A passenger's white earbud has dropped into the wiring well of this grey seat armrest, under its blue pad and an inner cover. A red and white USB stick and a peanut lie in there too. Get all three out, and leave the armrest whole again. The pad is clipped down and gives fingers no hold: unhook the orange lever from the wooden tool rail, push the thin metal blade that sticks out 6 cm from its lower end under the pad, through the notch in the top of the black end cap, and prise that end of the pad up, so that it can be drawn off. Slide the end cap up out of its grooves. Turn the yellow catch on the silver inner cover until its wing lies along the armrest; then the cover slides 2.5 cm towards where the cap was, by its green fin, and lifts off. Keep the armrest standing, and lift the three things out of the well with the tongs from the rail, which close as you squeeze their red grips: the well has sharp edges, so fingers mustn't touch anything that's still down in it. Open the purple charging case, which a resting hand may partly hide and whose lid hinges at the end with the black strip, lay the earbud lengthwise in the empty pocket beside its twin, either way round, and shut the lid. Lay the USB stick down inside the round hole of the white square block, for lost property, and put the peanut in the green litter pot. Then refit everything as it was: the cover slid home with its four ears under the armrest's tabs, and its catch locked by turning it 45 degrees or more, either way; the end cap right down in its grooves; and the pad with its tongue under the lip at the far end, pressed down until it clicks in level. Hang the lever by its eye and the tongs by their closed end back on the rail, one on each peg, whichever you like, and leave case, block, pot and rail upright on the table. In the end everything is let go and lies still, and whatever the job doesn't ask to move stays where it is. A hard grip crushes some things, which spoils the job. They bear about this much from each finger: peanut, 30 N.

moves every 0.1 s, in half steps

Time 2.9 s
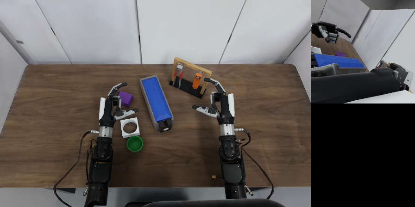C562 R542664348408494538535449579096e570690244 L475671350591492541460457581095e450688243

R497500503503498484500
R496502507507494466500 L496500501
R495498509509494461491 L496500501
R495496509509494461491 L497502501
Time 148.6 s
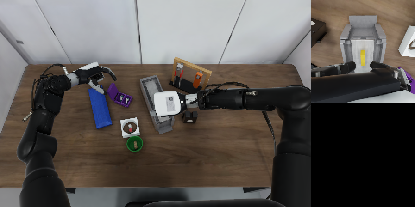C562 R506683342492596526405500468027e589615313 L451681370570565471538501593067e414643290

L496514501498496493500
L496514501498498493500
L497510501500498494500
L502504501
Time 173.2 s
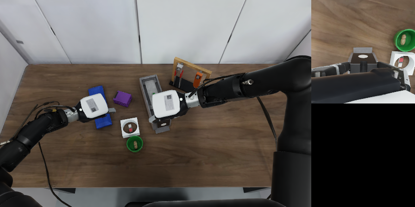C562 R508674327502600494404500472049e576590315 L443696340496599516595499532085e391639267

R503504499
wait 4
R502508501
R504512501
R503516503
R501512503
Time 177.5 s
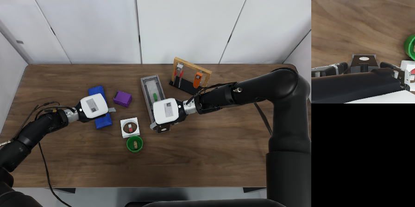C562 R509689327504599489404501472063e575602317 L443698341495598518595499532083e391639267

R494496504501500503506 L501540492498498499491e503496509
R496466507 L500532494e500484513
R496442507 L496520494
R518432510507500504500 L495506503
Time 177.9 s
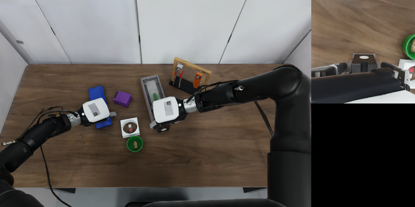C562 R509684327504599489404501472065e576599316 L443703339495599516595499532076e392638268

R544436514511502504500 L497506501
R539460509508502502500 L498506499e498480514
R545474510509500505500 L500504500500500500460e497472516
R558480510513498506500 L498504499499502502460
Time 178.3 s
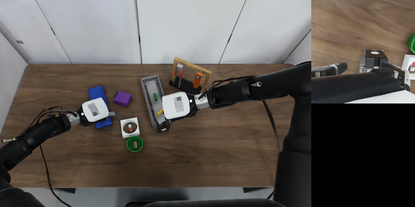C562 R518678329502600496404501471065e585593313 L443703340496598517595499533065e391636270

R561484512511502506500 L501502498499502502460
R565484515511504504500 L500482500500500500460
R565480513513502506500e569496468 L503464499500500500460
R560482509511502506500e565500468 L500458500e487452508
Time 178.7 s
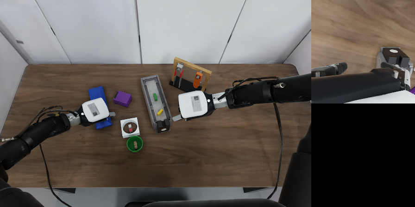C562 R531675331501600505404502472065e596591308 L443701339495599515595500533065e391633270

R563482512511504506500 L518450491503500499490e486448506
R568482511511500506500 L533444483504500499490
R561484512509500505500 L542452476
R563486512510504503500 L548458476501500496490
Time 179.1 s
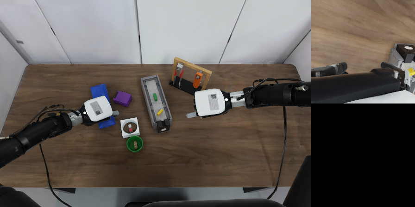C562 R543672333498599512404501472065e606590303 L449693335496599516594499533065e388627270

R563486512511502504500 L556460476
R566486511511502506500e550506464 L562458476501500496490
R543490510507502504500e533506475 L544468487
R518494504 L545470490
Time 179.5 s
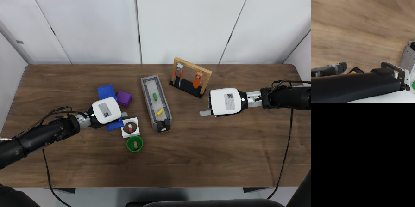C562 R554671335497598518404502474065e613591297 L458687331497599516594498533065e389626271

R500496500 L556470489499500497490
R496496499 L572462485497504495490
R496496499 L581460490497506495490
R496496499 L579462496
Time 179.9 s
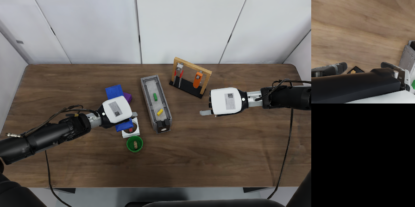C562 R554671335496598519404501473065e613591297 L470682329497599513594498533065e392627276

L580464501499504497490
L580468505494506500490
L582470512493506502490
L580468518496506501490e561508560
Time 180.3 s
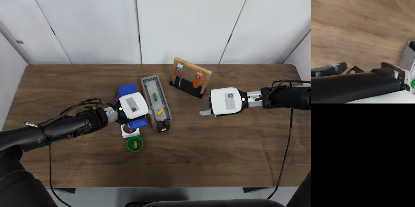C562 R554670335496598518404501473065e613591297 L484677329496600508595501531065e401628286

L581472522495508503490e567508560
L575480522492506504490
L567484520494508504490
L556486516497506503490
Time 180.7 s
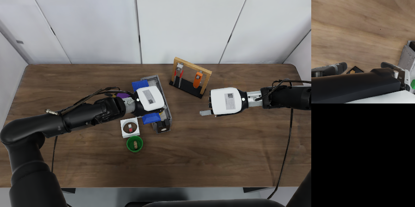C562 R554670335496598518404501473065e613591297 L496674333493600504596505528065e412629295

L532492510
L522502509497504501490
L520508511497502503490
L517510512
